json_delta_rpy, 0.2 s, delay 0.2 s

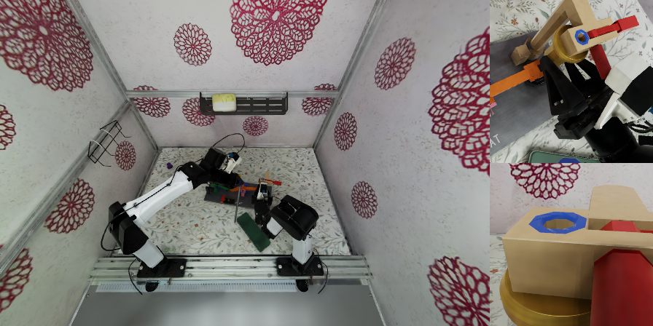R 350 -155 121, 99 -10 -6, -10 -100 -1, 28. L 296 -41 250, 22 -68 -70, -60 -66 45, 15. Camera -118 -61 887, 64 -1 -77, -1 -100 0

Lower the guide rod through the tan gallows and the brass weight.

{"right": {"position": {"x": -1.7, "y": -0.3, "z": -0.1}, "rotation": {"roll": -0.1, "pitch": -0.1, "yaw": -0.2}, "grip": 0.00}, "left": {"grip": 0.00}}
